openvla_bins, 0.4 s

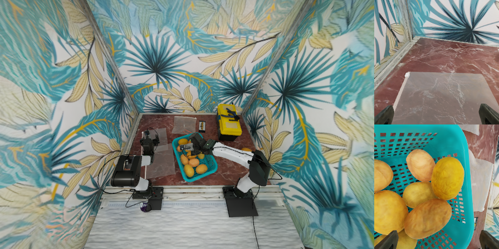R 32 154 840, -35 8 93, -10 -99 4, 88. L -306 102 916, -26 -53 80, 96 -20 19, 93. Camera 905, 2 -62 -78

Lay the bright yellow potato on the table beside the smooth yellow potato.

118 127 128 131 128 127 242 128 128 128 128 128 128 255
